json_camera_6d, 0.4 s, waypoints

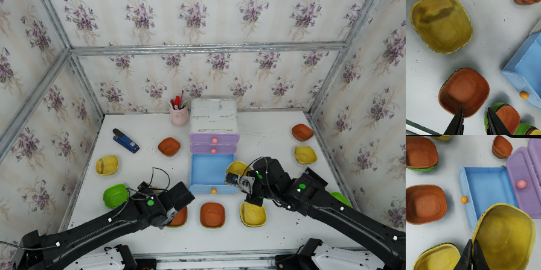R 129 180 775, -50 13 85, 28 -91 31, 4. L -116 251 770, -1 22 97, 67 -73 17, 30. Camera 877, 0 -64 -77
{"right": {"position": [0.129, 0.180, 0.775], "rotation": [-0.819, -0.393, -0.419, 0.279, -0.910, 0.307], "gripper": 0.004}, "left": {"position": [-0.116, 0.251, 0.770], "rotation": [-0.746, -0.650, 0.145, 0.666, -0.726, 0.172], "gripper": 0.030}}

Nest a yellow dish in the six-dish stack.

{"right": {"position": [0.074, 0.260, 0.746], "rotation": [-0.769, -0.165, -0.617, -0.062, -0.942, 0.329], "gripper": 0.000}, "left": {"position": [-0.220, 0.255, 0.795], "rotation": [-0.950, -0.307, 0.053, 0.308, -0.900, 0.308], "gripper": 0.037}}
